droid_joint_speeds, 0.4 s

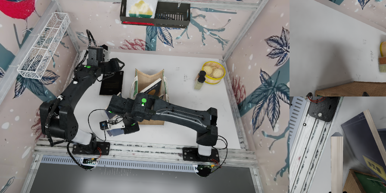R joints 81 109 116 -78 -2 -31, 67 112 225, 0 33 -94, 93 34 12, 8. L joints -9 84 70 -24 23 -30, 412 180 233, 65 -48 -59, -6 -80 60, 50. Camera -147 23 889, 49 0 -87, 5 -100 3

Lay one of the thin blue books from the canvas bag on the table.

[0.02, -0.62, 0.04, -0.12, 0.22, 0.61, 1.00, 0.00, 0.00, 0.00, 0.00, 0.00, 0.00, 0.46]
